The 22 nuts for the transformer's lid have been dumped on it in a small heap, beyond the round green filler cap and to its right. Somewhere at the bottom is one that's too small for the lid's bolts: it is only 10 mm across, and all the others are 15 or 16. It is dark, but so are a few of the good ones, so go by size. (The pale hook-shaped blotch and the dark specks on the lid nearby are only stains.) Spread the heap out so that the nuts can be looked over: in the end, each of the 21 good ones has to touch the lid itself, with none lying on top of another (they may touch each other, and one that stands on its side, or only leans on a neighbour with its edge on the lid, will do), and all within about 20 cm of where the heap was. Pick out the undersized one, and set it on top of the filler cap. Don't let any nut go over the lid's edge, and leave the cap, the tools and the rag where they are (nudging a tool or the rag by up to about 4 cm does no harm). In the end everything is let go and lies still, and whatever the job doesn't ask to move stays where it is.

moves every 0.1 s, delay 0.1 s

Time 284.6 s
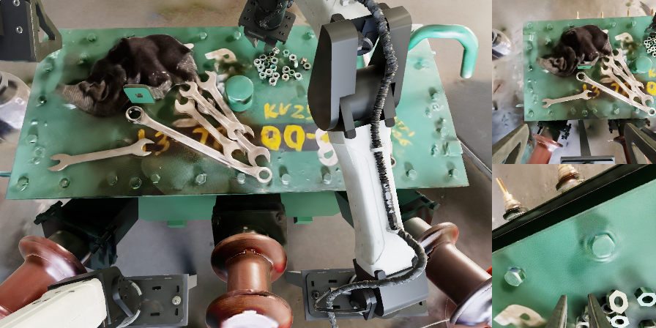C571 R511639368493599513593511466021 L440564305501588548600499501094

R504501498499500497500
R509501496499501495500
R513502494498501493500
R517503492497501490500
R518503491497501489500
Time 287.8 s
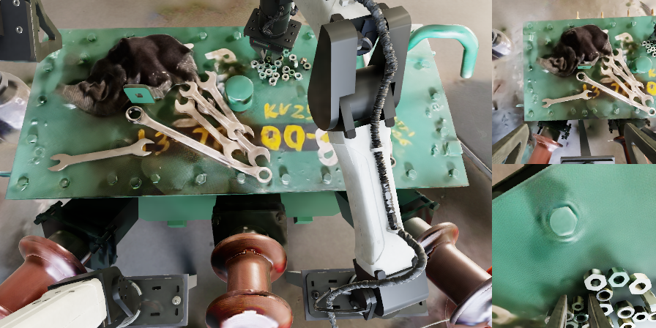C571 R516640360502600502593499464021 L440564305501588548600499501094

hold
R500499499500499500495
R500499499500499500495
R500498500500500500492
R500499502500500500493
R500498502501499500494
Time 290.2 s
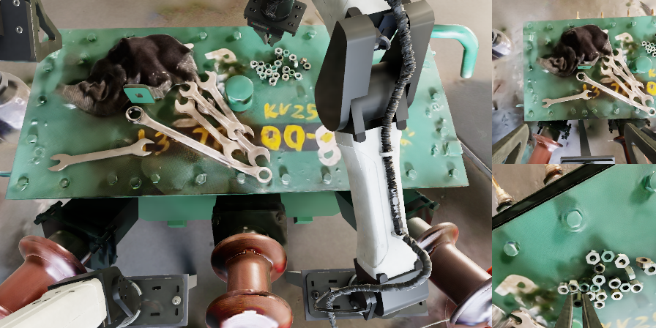C571 R515628362499600509593505464010 L440564305501588548600499501094

R500496501
hold
R499503501
R499503502
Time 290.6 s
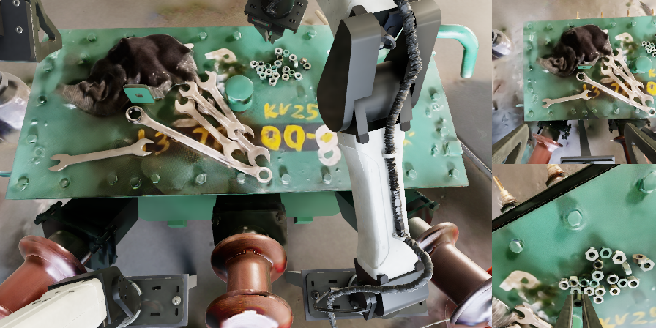C571 R515626362498599510593505464010 L440564305501588548600499501094

R500502502
R500502502
R500502502
R499502501
R499502500
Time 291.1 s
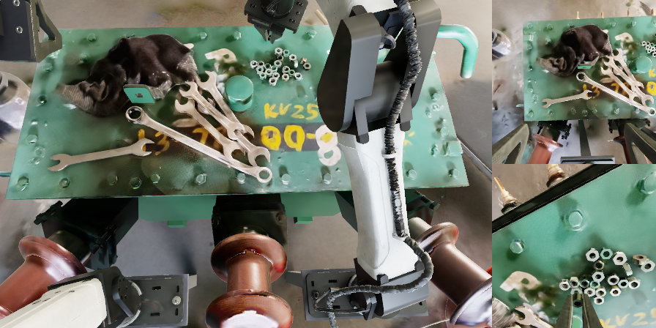C571 R515626362498599511593506464010 L440564305501588548600499501094

R500502501
R500502501
R492484494503500501500
R485465487506500502500
R479455478507500503500
R474447475509500504500
R474456473507501504500
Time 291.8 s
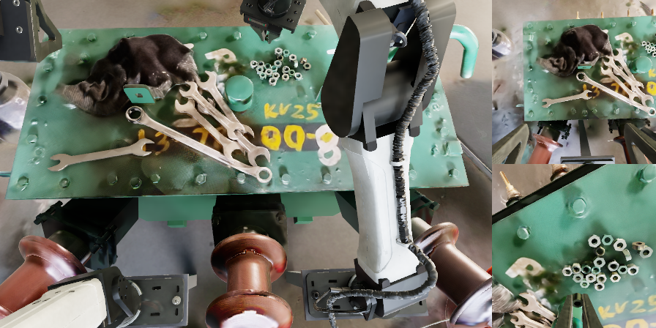C571 R512620357497599513594507466010 L440564305501588548600499501094

R478471472504503503500
R482488471500504502500
R484497469498504501500
R485503468497504500500
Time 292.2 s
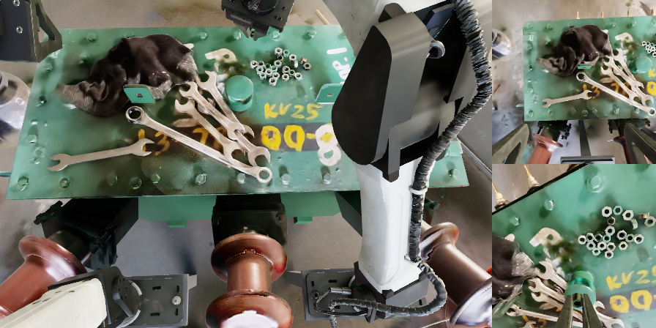C571 R504611348494598516594511468010 L440564305501588548600499501094

R484506467497504500500
R488514473496504499500
R492519480496504498500
R496521487496504497500
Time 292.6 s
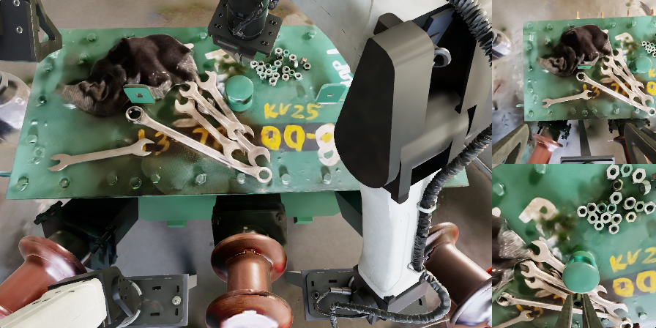C571 R500615338496599511594507467010 L440564305501588548600499501094

R498519489496504497500
R498516491496503497500
R499518493496503497500
R501520494495502497500
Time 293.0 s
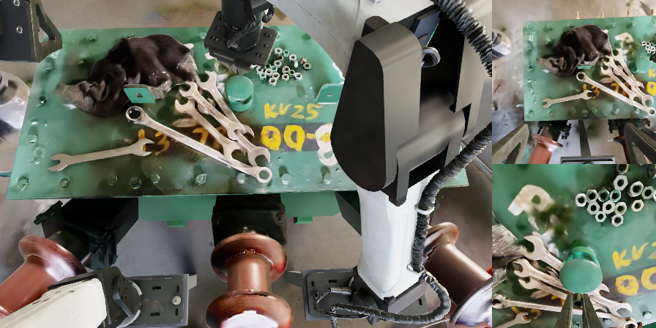C571 R499618335497600508594506466010 L440564305501588548600499501094

R502523494495503496500
R503525494494502496500
R503525494494502496500
R503527494493502495500
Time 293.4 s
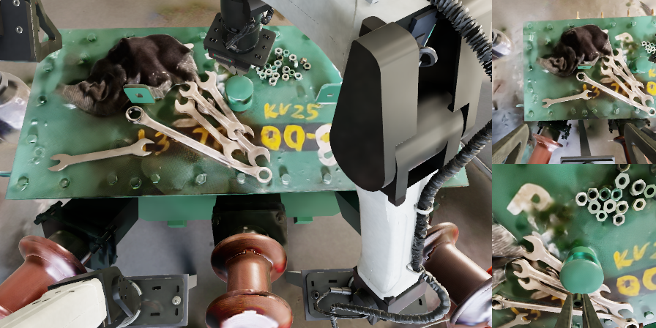C571 R499619335497600508594505466010 L440564305501588548600499501094

R503527493493502495500
R503525493494502495500
R503521494495502496500
R503518494495502496500
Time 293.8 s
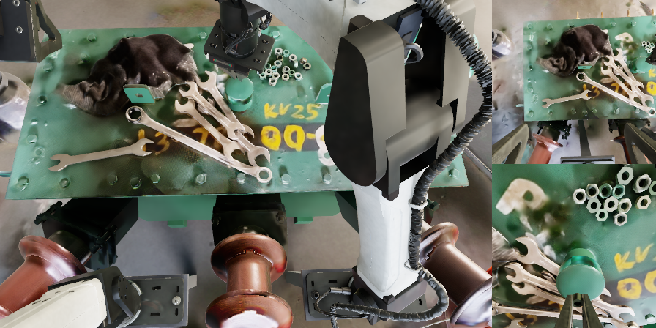C571 R499622335498600506594503466010 L440564305501588548600499501094

R503517494495502496500
R503517494495502496500
R503517494496502496500
R502514495496502497500
R502509496498501498500
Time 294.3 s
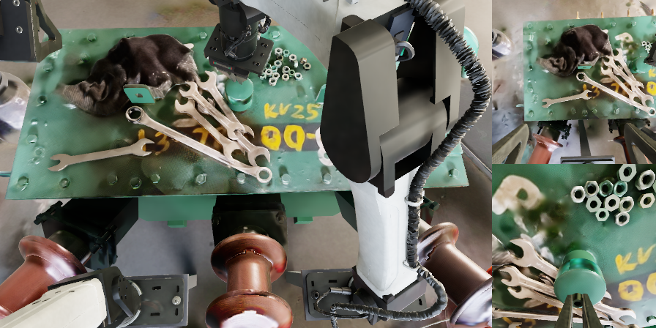C571 R499625335500600503594501465010 L440564305501588548600499501094

R502504498
R502501498
hold
hold
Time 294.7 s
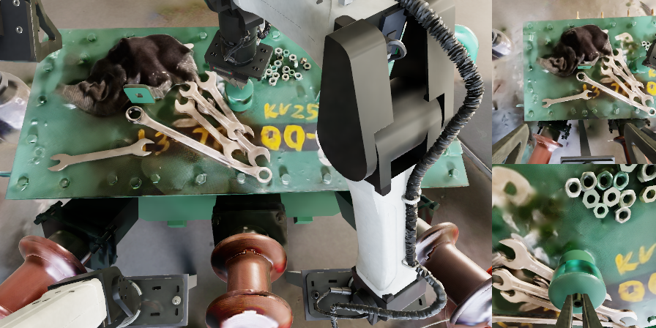C571 R499627334501600501593500464010 L440564305501588548600499501094

R501498501
R501498501
R500498501
R500498501
R500498501
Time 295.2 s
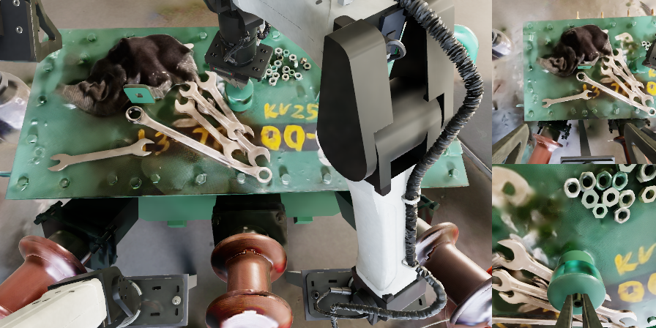C571 R499627334502600502593499464010 L440564305501588548600499501094

R500498501
R500498500
R500498500500500500517
R500498500500500500517
R500498500500500500511
R500498500
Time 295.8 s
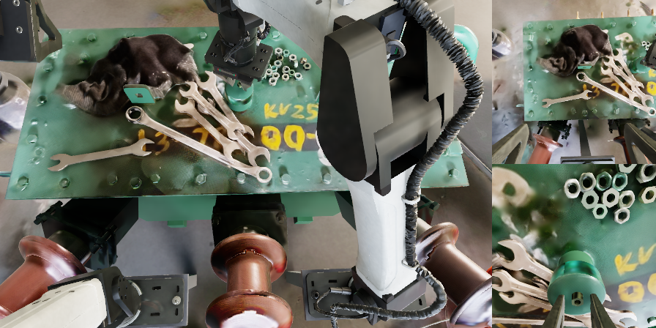C571 R499627334502600502593499464025 L440564305501588548600499501094

R500498500
R500498500
R499483502504500502500
R498468503507500504500
R508450501509505505540
R518434499511509506540
R533430495510513506540
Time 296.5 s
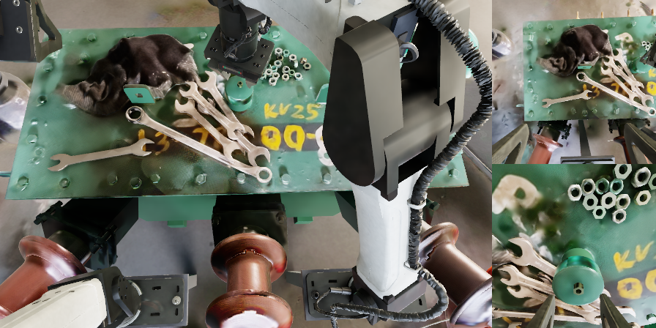C571 R499621334499600506593503463054 L440564305501588548600499501094

R547437490508515505530
R559450487505517504521
R562460484503517503506
R560464483503516504500
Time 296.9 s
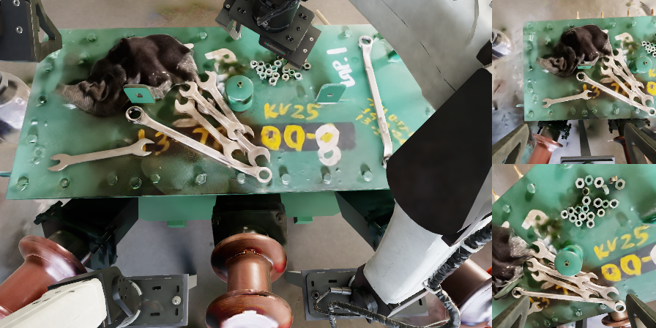C571 R511601334493598520586515452093 L440564305501588548600499501094

R558464483504515504500
R558464483504514505500
R557464483505514506500
R544473484503510506500
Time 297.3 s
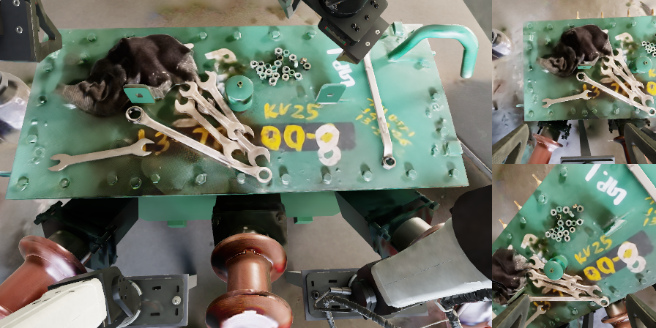C571 R530589332495596528576522439093 L440564305501588548600499501094

R530482485501506505500
R516489487500502504500
R511493490499500504500
R510492491500500504500
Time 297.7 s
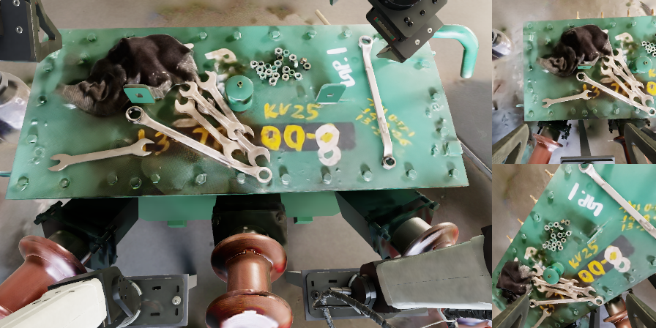C571 R541583329495595531569525432093 L440564305501588548600499501094

R509491491501500504500
R507490492501500504500
R507489492502500503500
R507490493501500503500
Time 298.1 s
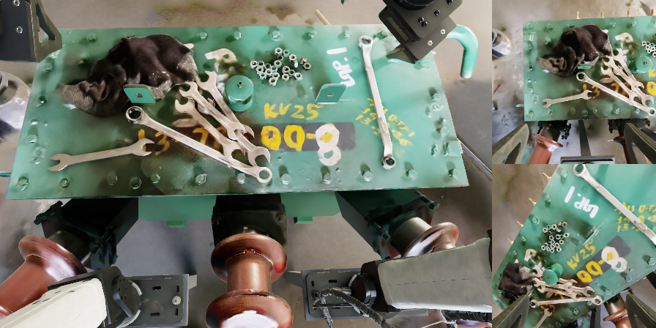C571 R544582328495595531567526431093 L440564305501588548600499501094

R507490494502500503500
R504491494502499503500
R502491495502498503500
R500491495502498503500
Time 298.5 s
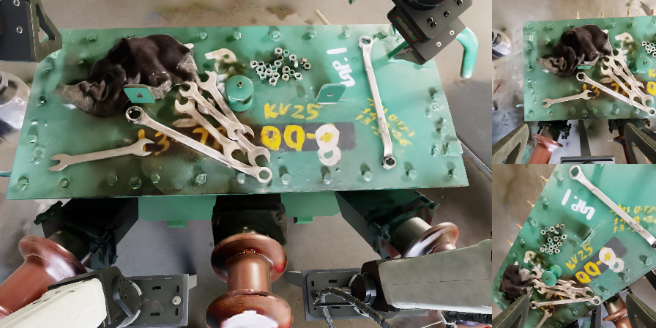C571 R546581328496595531566526429093 L440564305501588548600499501094

R500493496501498503500
R500493496501498503500
R500493496501498503500
R500493497502499503500
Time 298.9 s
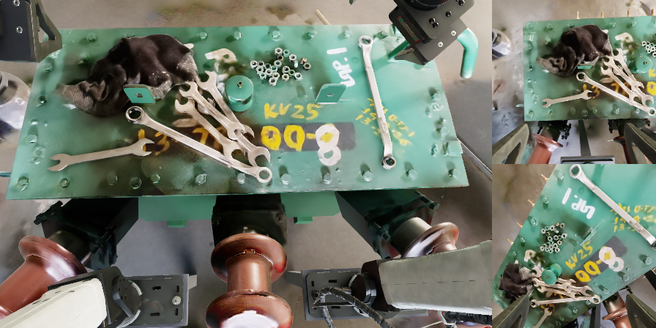C571 R547581327494595531566527430093 L440564305501588548600499501094

R499493498
R499495499
hold
hold
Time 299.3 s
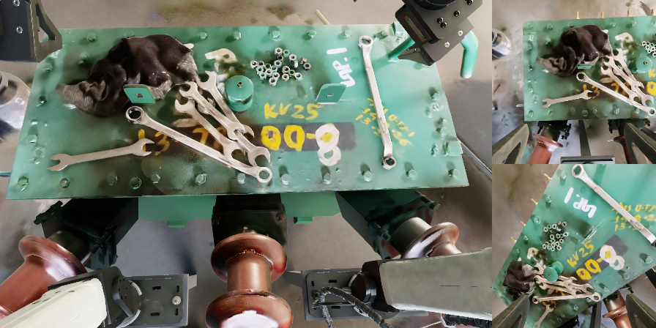C571 R547579326492594533566529431093 L440564305501588548600499501094

hold
hold
hold
hold
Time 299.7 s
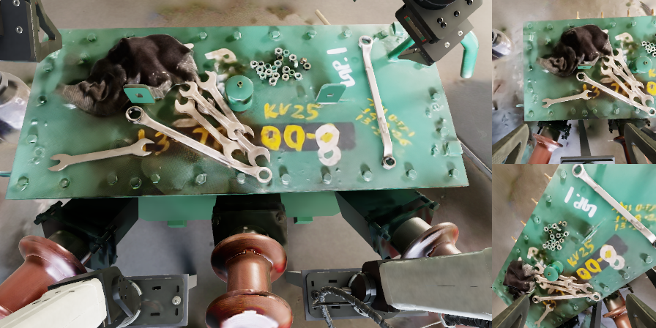C571 R547579326492594533566529431093 L440564305501588548600499501094

hold
hold
hold
hold
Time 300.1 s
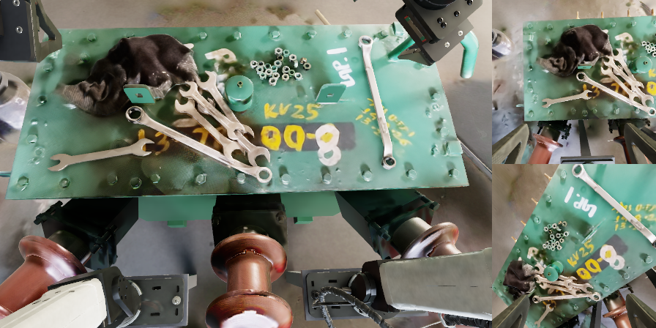C571 R547579326492594533566529431093 L440564305501588548600499501094

hold
hold
hold
hold
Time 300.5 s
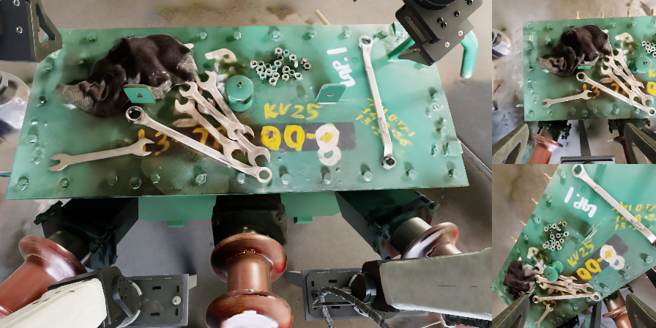C571 R547579326492594533566529431093 L440564305501588548600499501094

done
